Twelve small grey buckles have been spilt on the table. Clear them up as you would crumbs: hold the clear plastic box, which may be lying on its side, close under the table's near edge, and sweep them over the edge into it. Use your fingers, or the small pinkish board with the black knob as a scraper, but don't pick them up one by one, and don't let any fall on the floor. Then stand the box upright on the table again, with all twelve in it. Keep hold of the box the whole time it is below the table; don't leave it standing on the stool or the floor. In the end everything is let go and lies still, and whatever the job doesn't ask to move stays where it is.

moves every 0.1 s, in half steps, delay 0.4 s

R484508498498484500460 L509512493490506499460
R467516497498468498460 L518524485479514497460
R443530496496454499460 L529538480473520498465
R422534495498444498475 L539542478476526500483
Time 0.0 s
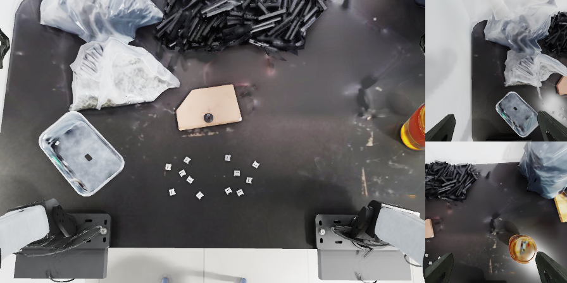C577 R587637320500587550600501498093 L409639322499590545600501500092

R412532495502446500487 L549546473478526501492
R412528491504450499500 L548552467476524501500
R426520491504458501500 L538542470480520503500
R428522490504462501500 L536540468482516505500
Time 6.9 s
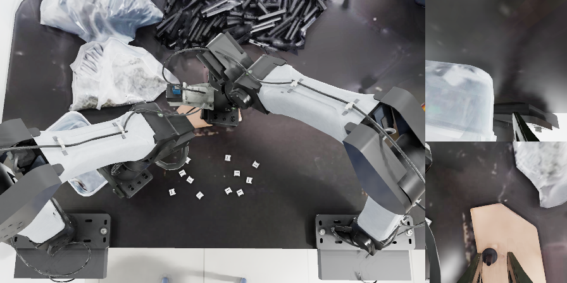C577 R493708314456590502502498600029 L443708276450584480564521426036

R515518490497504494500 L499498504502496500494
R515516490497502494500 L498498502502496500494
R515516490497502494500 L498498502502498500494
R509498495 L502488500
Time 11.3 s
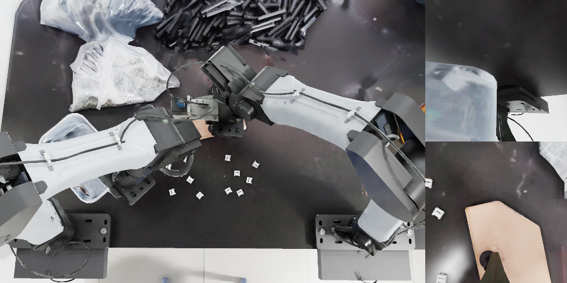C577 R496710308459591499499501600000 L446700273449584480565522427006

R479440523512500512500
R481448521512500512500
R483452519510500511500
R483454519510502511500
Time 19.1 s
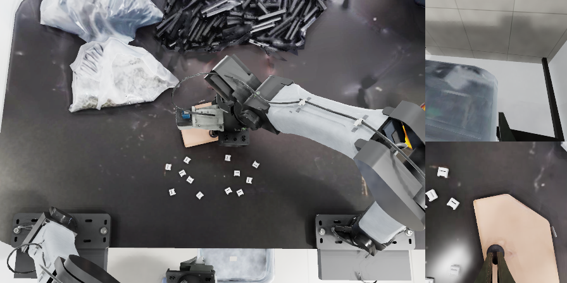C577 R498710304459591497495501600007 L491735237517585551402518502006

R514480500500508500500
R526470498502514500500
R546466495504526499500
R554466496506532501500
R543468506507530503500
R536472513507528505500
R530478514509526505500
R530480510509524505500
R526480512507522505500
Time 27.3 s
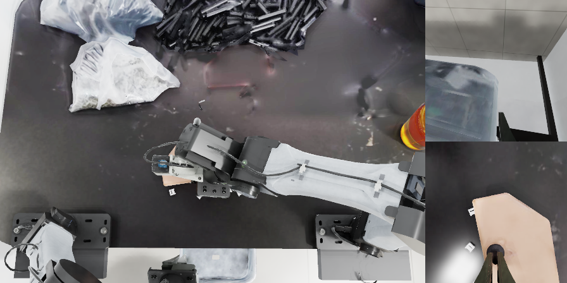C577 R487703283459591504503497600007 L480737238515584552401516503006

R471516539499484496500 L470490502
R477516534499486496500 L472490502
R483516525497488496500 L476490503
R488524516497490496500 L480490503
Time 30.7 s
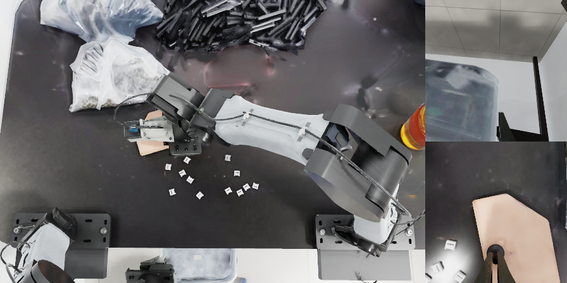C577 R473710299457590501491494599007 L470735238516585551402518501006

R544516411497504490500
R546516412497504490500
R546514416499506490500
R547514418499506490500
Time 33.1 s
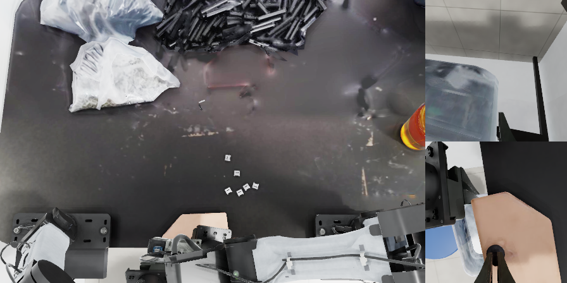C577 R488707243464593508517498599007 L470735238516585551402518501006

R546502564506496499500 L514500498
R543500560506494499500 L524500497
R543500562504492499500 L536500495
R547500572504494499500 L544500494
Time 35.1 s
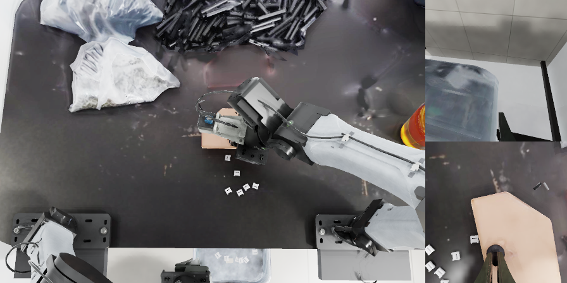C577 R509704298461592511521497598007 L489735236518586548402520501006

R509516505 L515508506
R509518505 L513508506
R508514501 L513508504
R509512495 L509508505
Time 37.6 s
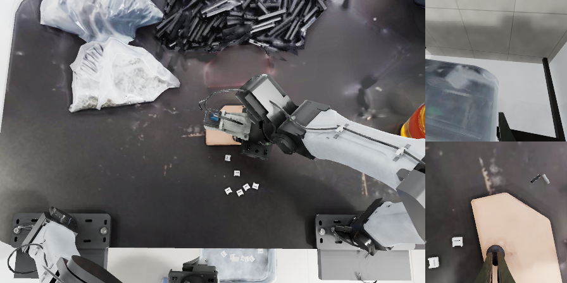C577 R511711301459591512520496598007 L492736237517585551402518502006

R509514426497504494500
R509512420497506494500
R511514420497508492500
R511512424497510492500
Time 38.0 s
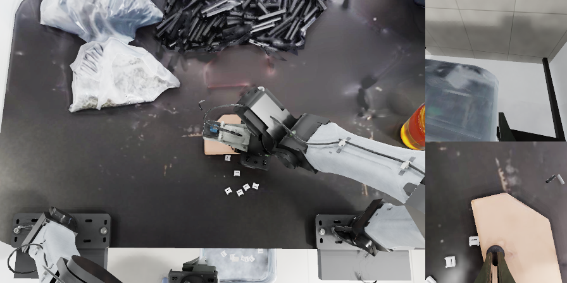C577 R510711294459590512519496598007 L492736237517585551402518502006

R512512428497510492500
R514512429497510492500
R514512431499512492500
R514512431499512494500
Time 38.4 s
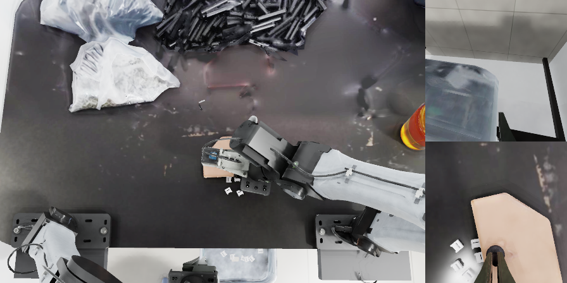C577 R509711282458590511517496599007 L492736237517585551402518502006

R516512433499512494500
R516512433499512494500
R515510433499512492500
R517512435499514492500
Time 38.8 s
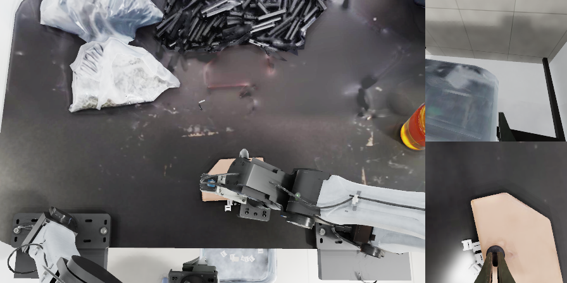C577 R509711268458590510516496599007 L492736237517585551402518502006

R515510437501514494500
R514510441501514494500
R512508446501514494500
R510498456501512494500
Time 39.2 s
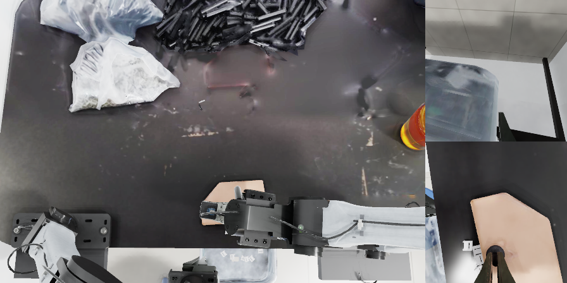C577 R509711256458590510515496599007 L492736237517585551402518502006

R508486456499510494500
R502474473500510498500
R492460487502510502500
R482454517503508506500
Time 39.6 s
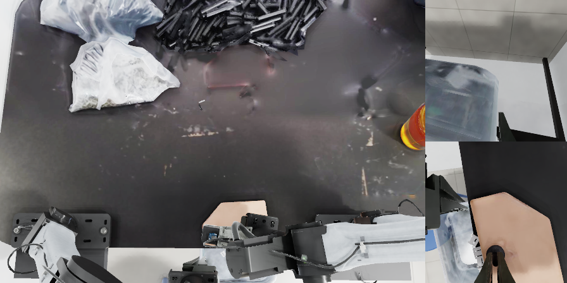C577 R510711246459591511517496598007 L492736237517585551402518502006

R477450536504506512500
R471458553504502512500
R470468559503496508500
R467474567503490506500
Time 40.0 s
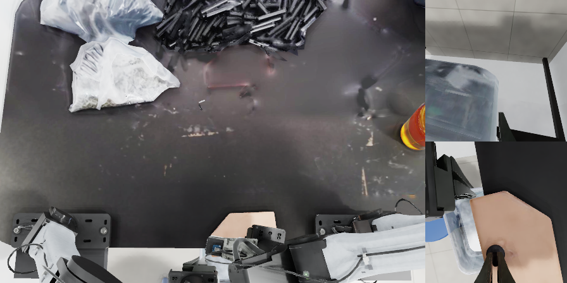C577 R514710243465593510518496598007 L492736237517585551402518502006

R464472574503486506500
R464472558503484508500
R462474558503482506500
R461474564503482504500
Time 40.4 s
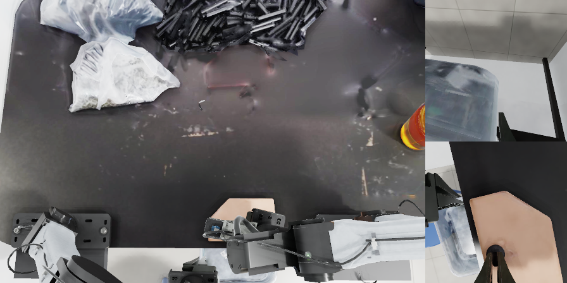C577 R512707253464593511522497597007 L492736237517585551402518502006

R460472575503484506500
R459468579503484506500
R461468578503484506500
R463468576503484504500
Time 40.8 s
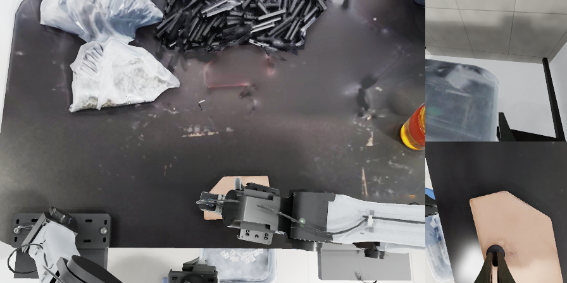C577 R509705264463593509520498598007 L492736237517585551402518502006

R472474555503484504500
R472474546503486504500
R476472542500488502500
R474472544500492502500
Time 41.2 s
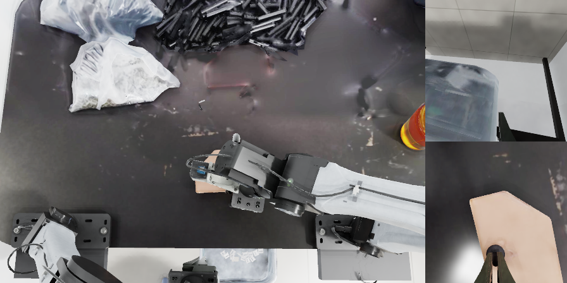C577 R505702278462592508517498598007 L492736237517585551402518502006

R476474540503492504500
R478478531503492504500
R482480527502494502500
R483482523
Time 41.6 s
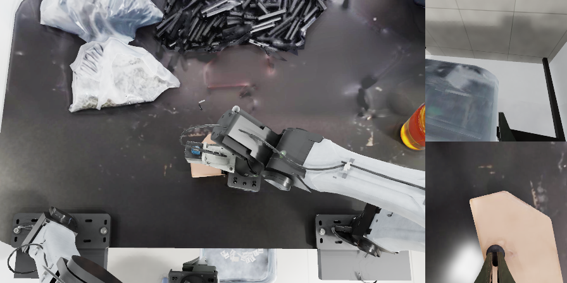C577 R503699285461592506513499599007 L492736237517585551402518502006

R483482523
R483482525
R483484525
R485484520
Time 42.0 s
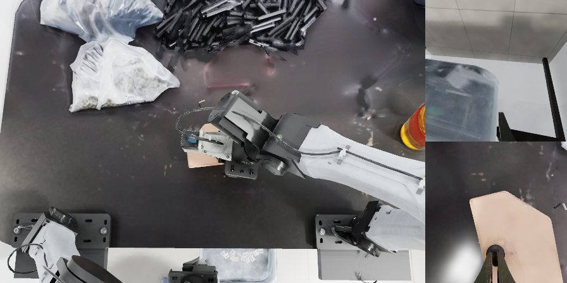C577 R502698289461592506511499599007 L492736237517585551402518502006

R486486514
R487488510
R487490510
R489490508
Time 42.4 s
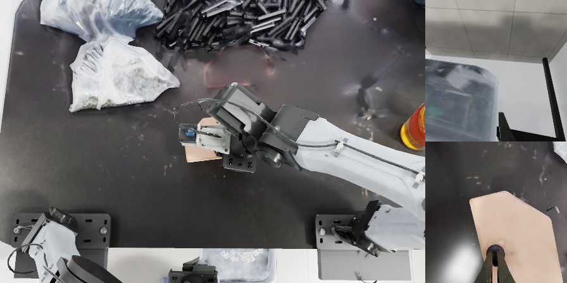C577 R501697292460592506510498599007 L492736237517585551402518502006

R489490508
R491490507
R495494505
hold
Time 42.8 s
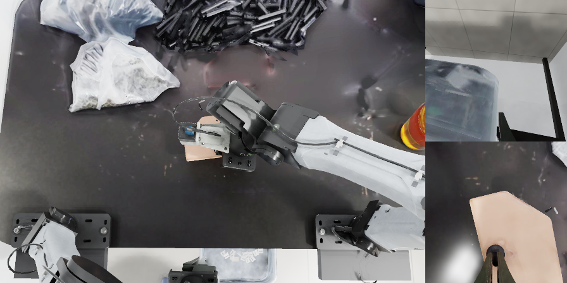C577 R501697292460592505510498600007 L492736237517585551402518502006

hold
hold
hold
hold
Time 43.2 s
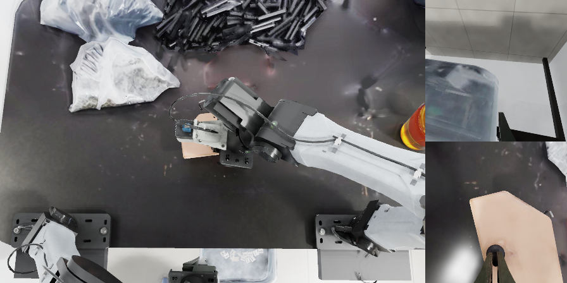C577 R499695293460591506510498599007 L492736237517585551402518502006

R496510517498498500500 L499500482
R492520531 L496500462
R492528540 L498484446
R487526538500494502500 L496468430
R485520537503494504500 L497444438495496493494
R485518537503494504500 L499430450495494491494
R486516530503496504500 L499412468493494491494
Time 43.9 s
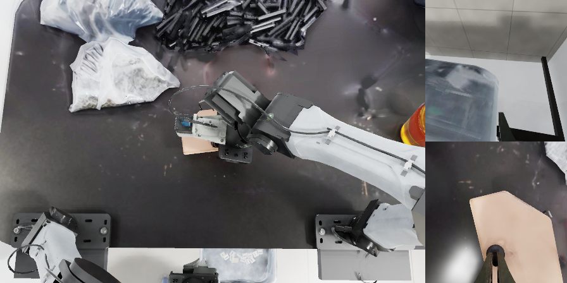C577 R499699297461592504511500599007 L491735234515584552401515503006

R488516528 L508398475490496485494
R490510518 L513418478490498485494
R490510518500496502500 L509422493492498487494
R489510522 L501420508495500491494
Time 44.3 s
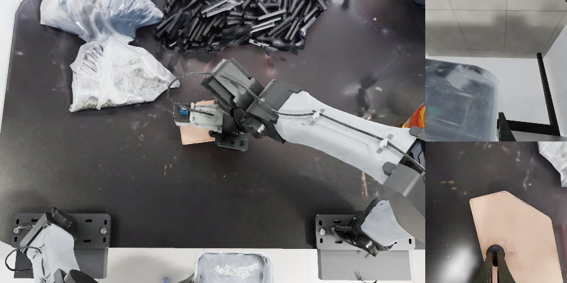C577 R498702303461592504509500600007 L489727228511583554401512503006

R491508520 L501430508495500491494
R492512517 L505430523492500489494
R490512518 L500434544497500494494
R490510516 L497444547
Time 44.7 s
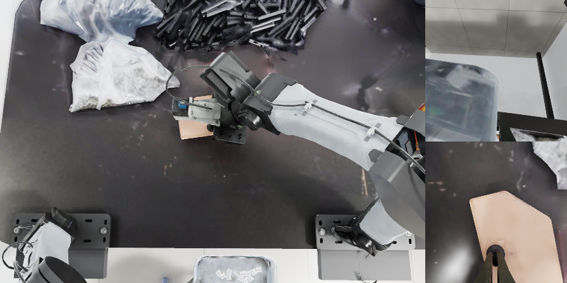C577 R497705306461592503508500600007 L489715228513584553401514502006

R494512513 L491458560
R494514511 L487470575502506500494
R493512509 L488474570504506499494
R493514509 L494478570504508497494
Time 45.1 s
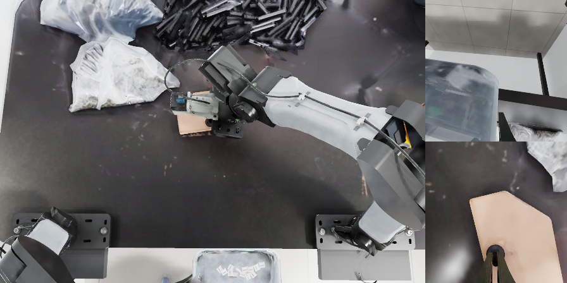C577 R496707309461592503508500600007 L490705232515585550402518499006

R494514511 L493486576504508497494
R494512511 L490490572504508499494
R495508507 L491492578506508499494
R494502503 L491498576506510499494
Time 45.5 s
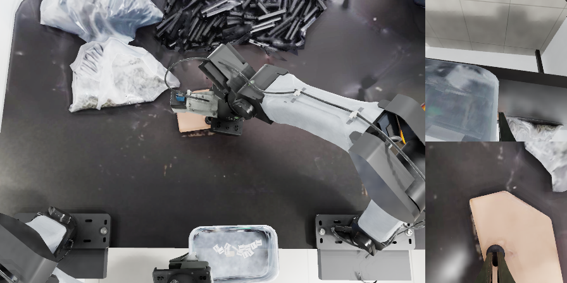C577 R496709310461592503508500600007 L488702242514586549402517498006

R494500501 L488498572506510501494
R494500501 L487500563506510501494
R494500501 L491500552506510501494
L489500546504508501494
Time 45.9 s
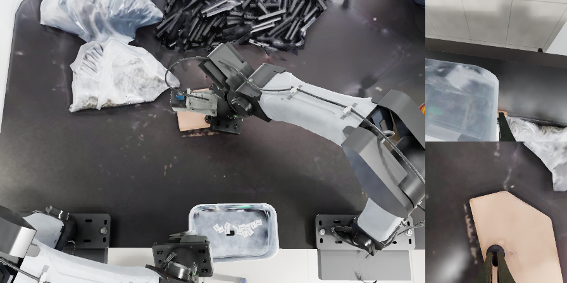C577 R496711312461592503508500600007 L488703255515586549402519497006

L490500540504508501494
L490498530504508499494
L493502519504508499494
L492506513502506500494
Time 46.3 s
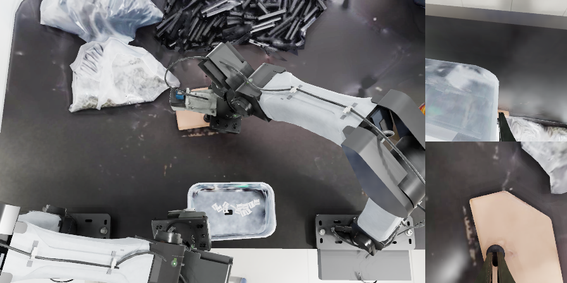C577 R495710312460592503507500600007 L487704264515586549402518498006

L492510513
L492512511
L491514509
L491512507
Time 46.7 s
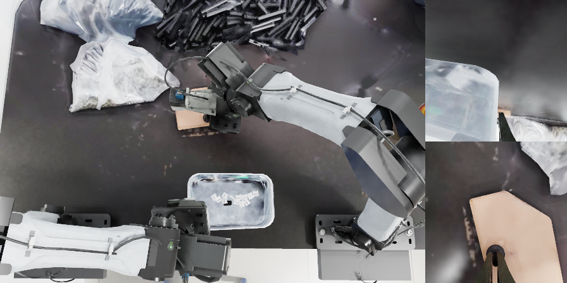C577 R495710312460591503507500600007 L487705267516586549402518500006

L489510506
L490508501
L490508501
L490506501
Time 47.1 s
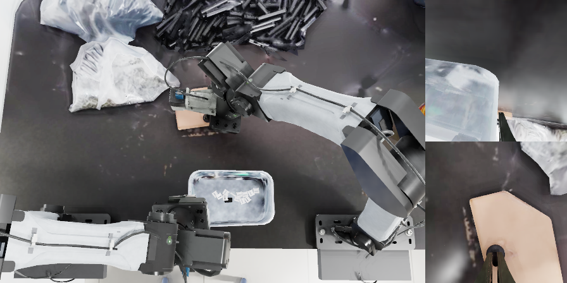C577 R495710312460591503507500600007 L487706269517585549402519501006

L490506501
L492504501
L492504499
L492502499
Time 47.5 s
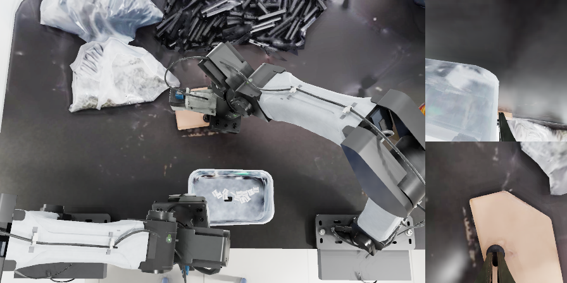C577 R495710312460591503507500600007 L487707269517585549402519501006

L494502499
L496502499
L496502499
L496502499
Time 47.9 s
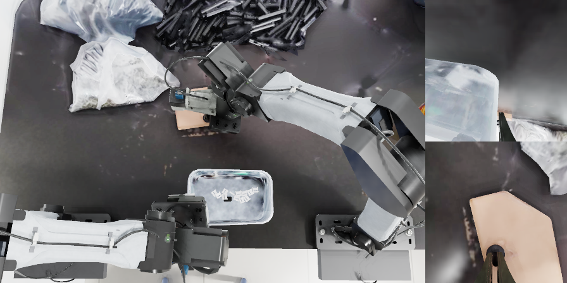C577 R495710312460591503507500600007 L487707270517585550402519501006

R502506500 L498506500
R502508500 L498510500
R504508497498498500525 L498510498500500502532
R503508495498498500525 L498510498500500502532
R505508495498500498513 L502506500500500502521
R507508495 L506502499
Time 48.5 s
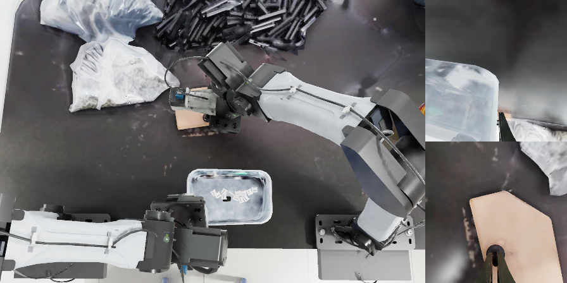C577 R495711312459591504507499600007 L487707270517585550402519501006

R509508495 L508502499
R509508495 L508500499
R507492495 L505486491
R507476495 L504468483
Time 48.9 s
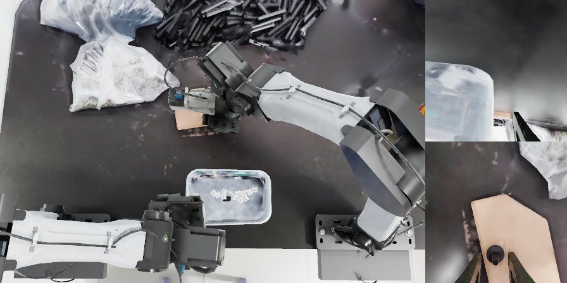C577 R494710313458591504507499600032 L485708270516585550402517502037

R504442499 L504442469499498492500
R495406509 L514414456498496484500
R483368521510500511500 L523382460497496480500
R477348526514500514500 L526366472499494478500
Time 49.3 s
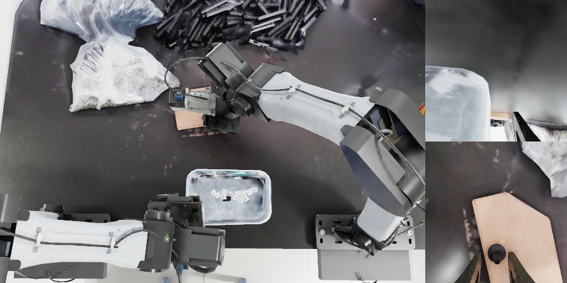C577 R496711311461592501507501600032 L482709270511586550401511503037

R481382521514500514500 L530400484499494476500
R486426516512500512500 L529442490499494478500
R493460509507500507500 L518474497500494486500
R495470507505500505500 L514480498501496490500
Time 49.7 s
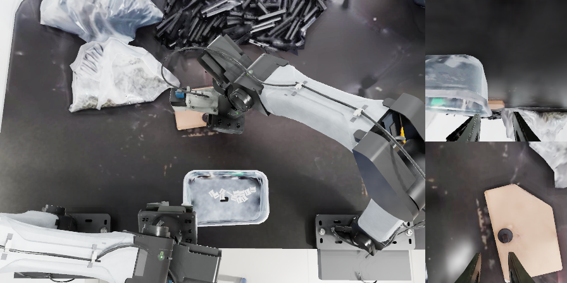C577 R497700310464593498507505600032 L480695264510586550400509504037

R495468509505500505500 L516478498501496490500
R495468509505500505500 L516478498501498490500
R495470509507500505500 L512482498501498490500
R497476507505500505500 L506490499501500494500
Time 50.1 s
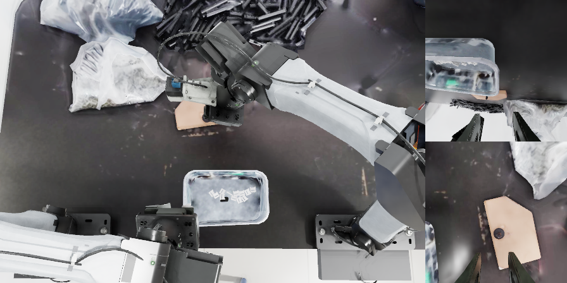C577 R496694311461592501507502600032 L482690263513586549401514502037

R499484504 L504492499
R499492504 L502494500
R500500502 L502496500
hold
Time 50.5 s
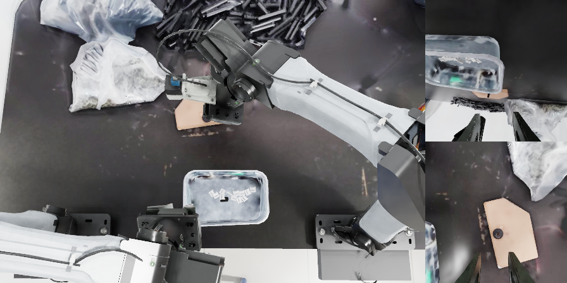C577 R495691312460592502506501600032 L483688263515585550401517501037

hold
hold
hold
hold
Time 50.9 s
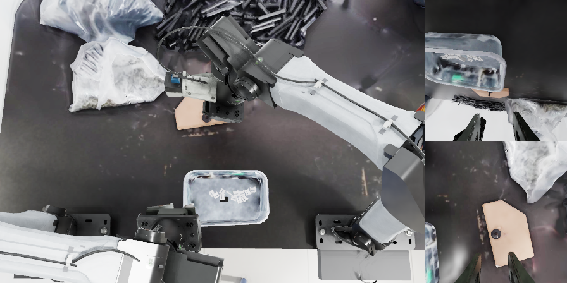C577 R495690312459591503506500600032 L484688263516585550402518501037

hold
hold
hold
hold
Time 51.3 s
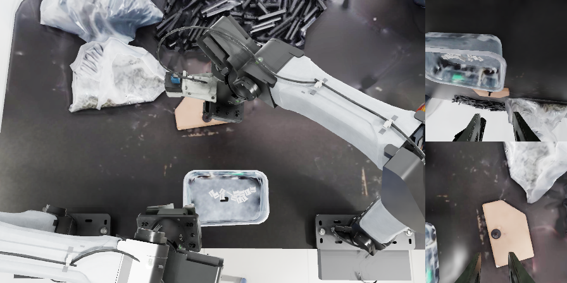C577 R495690312459591503506500600032 L484688263516585550402518501037

hold
hold
hold
hold
